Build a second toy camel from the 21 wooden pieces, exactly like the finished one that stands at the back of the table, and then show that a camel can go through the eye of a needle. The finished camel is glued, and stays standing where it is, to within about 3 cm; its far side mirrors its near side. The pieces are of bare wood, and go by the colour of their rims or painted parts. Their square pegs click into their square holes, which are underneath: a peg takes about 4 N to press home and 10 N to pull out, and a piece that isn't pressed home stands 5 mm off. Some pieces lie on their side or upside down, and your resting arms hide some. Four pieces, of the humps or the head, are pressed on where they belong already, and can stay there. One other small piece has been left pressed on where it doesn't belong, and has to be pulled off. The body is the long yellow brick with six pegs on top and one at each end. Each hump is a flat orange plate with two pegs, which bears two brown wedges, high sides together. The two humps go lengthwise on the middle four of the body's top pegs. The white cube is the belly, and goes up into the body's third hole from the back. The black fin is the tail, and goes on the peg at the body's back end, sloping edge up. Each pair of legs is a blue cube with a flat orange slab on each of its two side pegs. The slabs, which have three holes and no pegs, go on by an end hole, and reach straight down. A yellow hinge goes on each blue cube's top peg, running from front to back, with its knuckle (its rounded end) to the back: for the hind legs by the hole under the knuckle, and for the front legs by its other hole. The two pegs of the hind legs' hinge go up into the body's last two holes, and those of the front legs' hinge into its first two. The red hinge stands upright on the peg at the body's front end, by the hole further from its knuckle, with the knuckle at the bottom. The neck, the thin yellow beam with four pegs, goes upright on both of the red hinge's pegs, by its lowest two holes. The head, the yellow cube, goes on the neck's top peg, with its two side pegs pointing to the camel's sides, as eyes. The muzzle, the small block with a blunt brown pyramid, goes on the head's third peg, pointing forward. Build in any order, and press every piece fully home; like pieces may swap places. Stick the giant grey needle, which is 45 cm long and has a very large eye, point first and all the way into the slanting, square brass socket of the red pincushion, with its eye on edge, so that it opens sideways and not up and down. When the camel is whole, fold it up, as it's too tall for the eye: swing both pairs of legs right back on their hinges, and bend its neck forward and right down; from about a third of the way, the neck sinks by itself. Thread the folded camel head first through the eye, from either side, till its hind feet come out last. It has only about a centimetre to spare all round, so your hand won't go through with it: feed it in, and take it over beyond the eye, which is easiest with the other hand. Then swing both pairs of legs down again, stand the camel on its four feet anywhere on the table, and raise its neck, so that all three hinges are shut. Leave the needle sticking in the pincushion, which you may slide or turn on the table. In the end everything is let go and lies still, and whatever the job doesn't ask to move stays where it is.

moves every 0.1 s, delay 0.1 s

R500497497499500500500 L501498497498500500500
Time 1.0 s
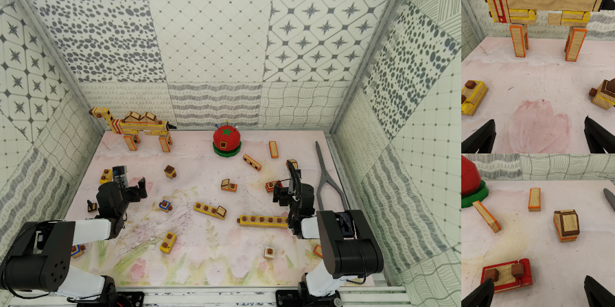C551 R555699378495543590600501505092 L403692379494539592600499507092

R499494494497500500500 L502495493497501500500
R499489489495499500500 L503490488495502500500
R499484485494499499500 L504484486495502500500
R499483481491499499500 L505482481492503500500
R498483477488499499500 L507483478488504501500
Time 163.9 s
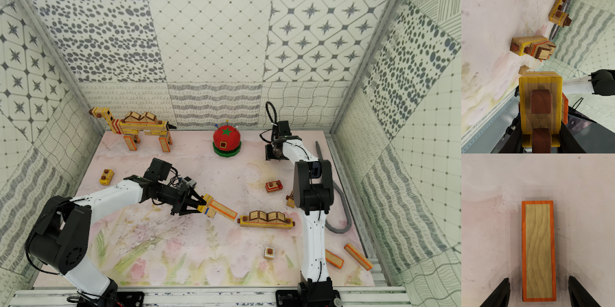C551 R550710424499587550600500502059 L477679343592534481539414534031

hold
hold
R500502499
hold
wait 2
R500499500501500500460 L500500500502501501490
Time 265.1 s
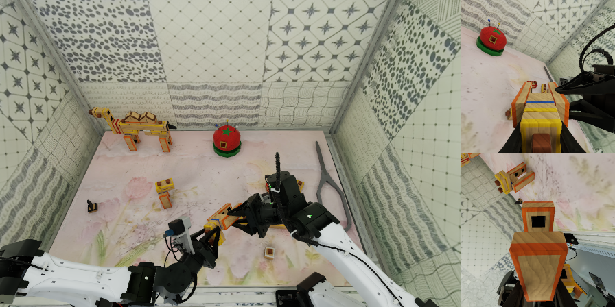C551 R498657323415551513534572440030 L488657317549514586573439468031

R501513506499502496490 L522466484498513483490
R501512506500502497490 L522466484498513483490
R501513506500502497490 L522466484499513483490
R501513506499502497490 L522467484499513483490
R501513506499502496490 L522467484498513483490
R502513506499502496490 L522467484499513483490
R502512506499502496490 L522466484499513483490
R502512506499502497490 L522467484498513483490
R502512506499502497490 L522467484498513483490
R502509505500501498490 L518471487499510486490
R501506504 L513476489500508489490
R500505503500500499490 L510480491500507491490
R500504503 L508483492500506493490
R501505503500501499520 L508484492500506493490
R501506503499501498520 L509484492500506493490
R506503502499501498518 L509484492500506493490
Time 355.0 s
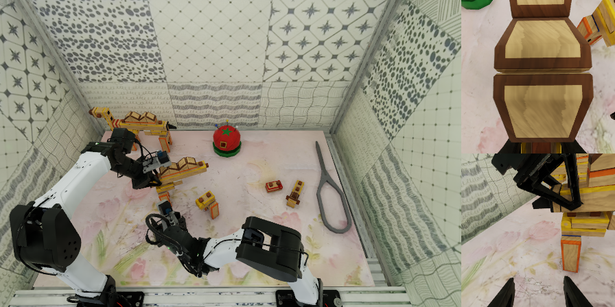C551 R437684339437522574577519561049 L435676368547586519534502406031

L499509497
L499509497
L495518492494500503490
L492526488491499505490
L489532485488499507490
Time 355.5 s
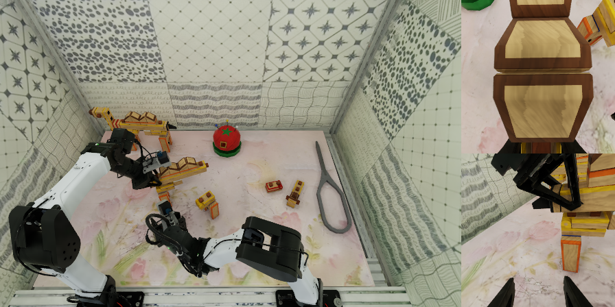C551 R437684339437522574577519561049 L435676368547586520534503406031

L488534483487499508490
L486538481485498509490
L485541479483498510490
L484543477482498510490
L483545477481498511490
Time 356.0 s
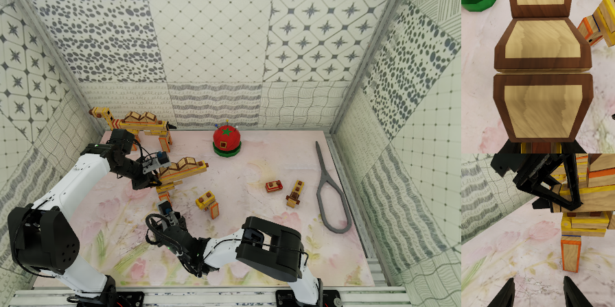C551 R437684339437522574577519561049 L435676368547586521534504406031

L482547475480498512490
L481549474479498512490
L480552472478498513490
L480552472478498513490
L480552472478498513490
L480552472478498513490
L480552472478498513490
L480552472478498513490
L480552472478498513490
L480552472478498513490
L480552472478498513490
L480552472478498513490
L486536481484499509490
L492521490491499505490
L496507495495499503490
L499494500499500500490
L498493499
L499492499
L499494498497500501490
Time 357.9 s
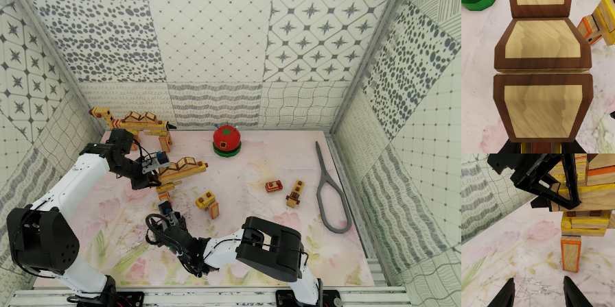C551 R437684339437522574577519561049 L435675368547586521534504406031

L499497496495500501490
L499500496495500501490
L499502497495500501490
L500504498495500501490
L500504499496500501490
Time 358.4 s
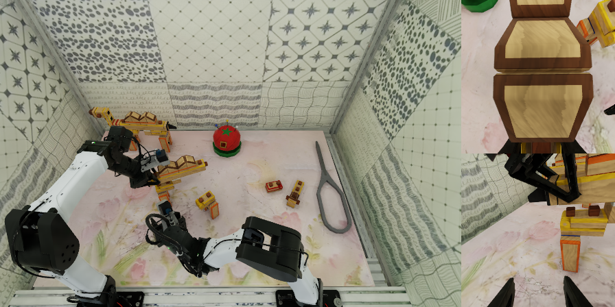C551 R437684339437522574577519561049 L435673367546586520535503406031

L500505499496500500490
L500506499496500500490
L500506499496500500490
L500506499496500500490
L500506499496500500490
L500506500497500500490
L500504500
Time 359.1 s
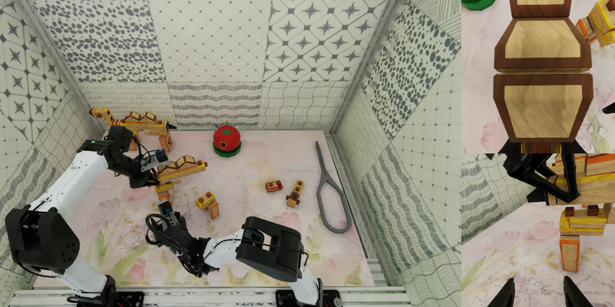C551 R437684339437522574577519561049 L435673367546587518535502406031

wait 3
L501502501
L502504502500500499490
L502505503
L502506503
L502505503
L502504502
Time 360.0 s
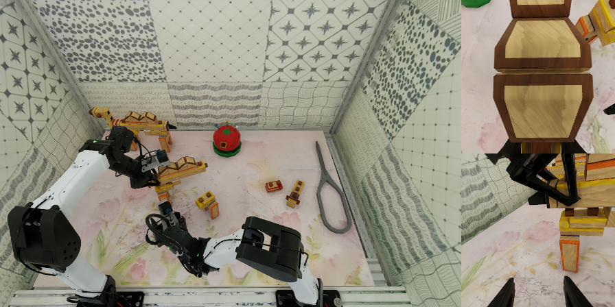C551 R437684339437522574577519561049 L435674367546587518535501406031

L502504501
L502504501
L502504501
L502504501
L502504501
L502504501
L502504500
L502503500
L502502499
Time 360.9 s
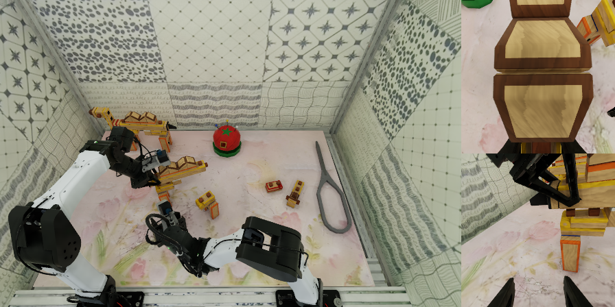C551 R437684339437522574577519561049 L435675368546587519535502406031

L502502499
L502502499
L501502499
L501502499
L501502499
L502501499
L502501498
L501501499
hold
L501501498
L502501498
L502501498
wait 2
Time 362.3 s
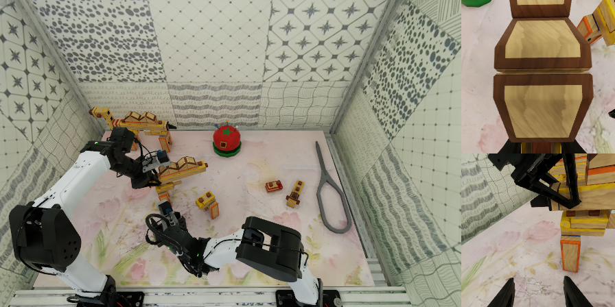C551 R437684339437523574577519561049 L435676367546587518535501406031

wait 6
L501498499501500499490
L501499499
hold
L500497500
L499497500
L499497500
L499497500
L499497500
L499497500
L499497500
L500497500
L500497500
L500497500
L499497500
L499497500
L499497500
L500498500
L500498500
L500498500
hold
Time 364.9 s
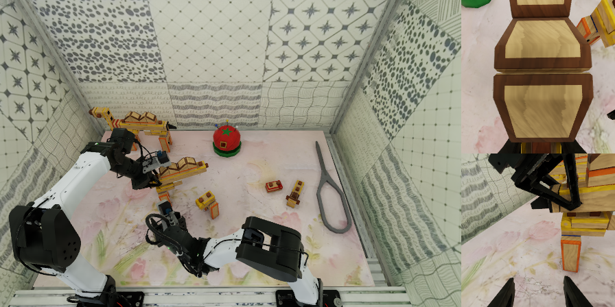C551 R437684339437523574577519561049 L435675367547586519535501406031

hold
hold
L499498501
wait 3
L499499500
L499500499
hold
L499501499
L499502500
L499503500
L500503501
L500503501
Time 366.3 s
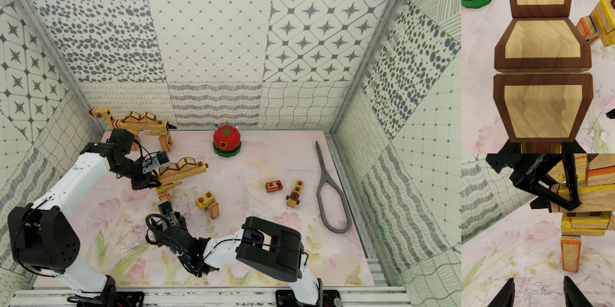C551 R437684339437523574577519561049 L435676367547586519535501406031

L500502501
L499503501
L499503500
L499504500
L500503500
L500503501
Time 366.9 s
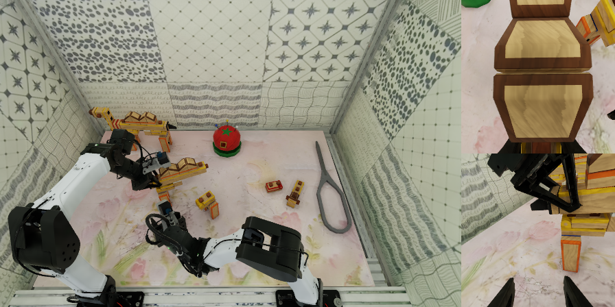C551 R437684339437523574577519561049 L435676367547586519535501406031

L500503500
L499503500
L499503500
L499503500
L500503500
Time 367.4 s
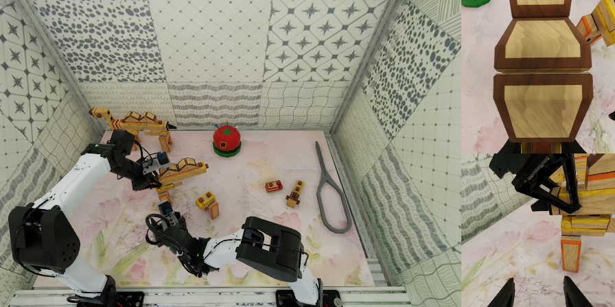C551 R437684339437523574577519561049 L435677367547586519535501406031

L500503500
L500503500
L499503500
L499503500
L500503500
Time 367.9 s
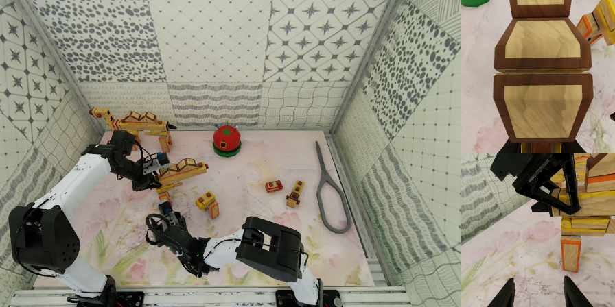C551 R437684339437523574577519561049 L435677367547586519535501406031

L500504500
L500504500
L495513495496500503490
L492520491492500505490
L490526487490499507490
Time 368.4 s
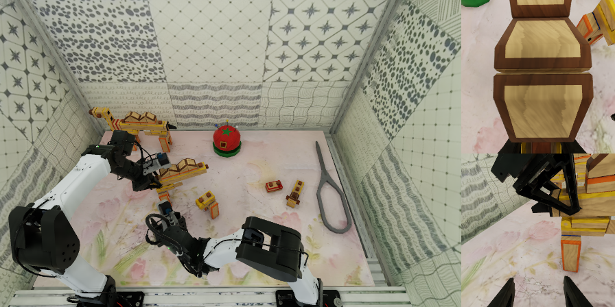C551 R437684339437523574577519561049 L435678367547586519535502406031

L490529486489499508490
L488532483487499509490
L486534481486499510490
L484536480485499511490
L483538480484499511490
L483539478483499512490
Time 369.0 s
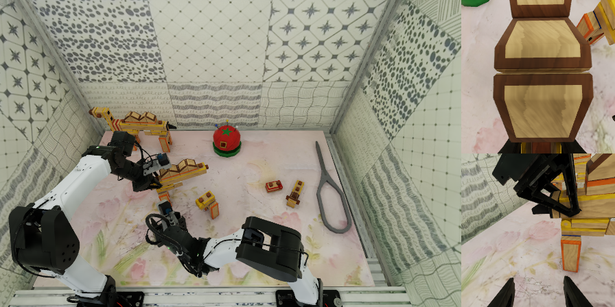C551 R437684339437523574577519561049 L435678367547586520535502406031

L483541476482499512490
L482543475481499513490
L481543474481498513490
L481542474481498513490
L482542475481499513490
L482541475481499513490
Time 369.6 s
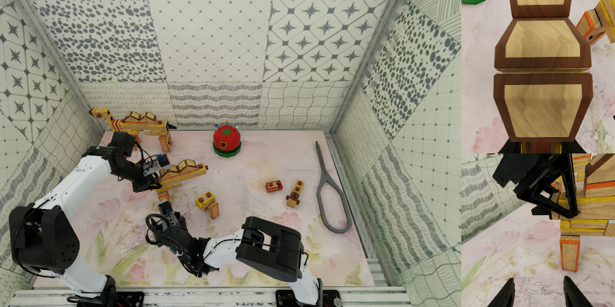C551 R437684339437523574577519561049 L435679367547586519535502407031

L482541475481499513490
L482541475481499513490
L482541475481499513490
L482541475481499513490
L481541475481499513490
R505496498 L485530481486499510490
R509492497 L489518486490499507490
R518486494499501501500 L491514487492500506490
R523476493 L492510489493500505490
R530466491499501505500 L493500492495500505490
R534464489499502506500 L494489494496500504490
R526475491499502504500 L494489494496500504490
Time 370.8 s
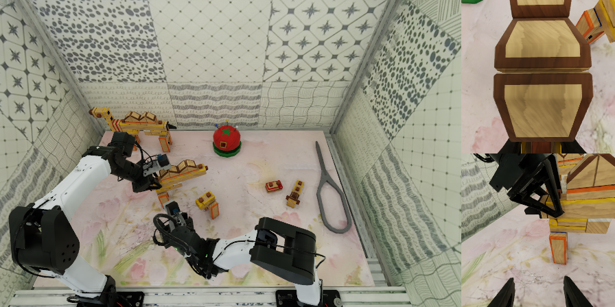C551 R446679337437524574577520560049 L434679365545587517536499407031

R528482491498502503500 L499478495499499502490
R532487488498502502500 L502471494
R532491488498502502500 L502472493501498501490
R530489489498502503500 L506466486502496501490
R528491490498502504500 L510464479502495501490
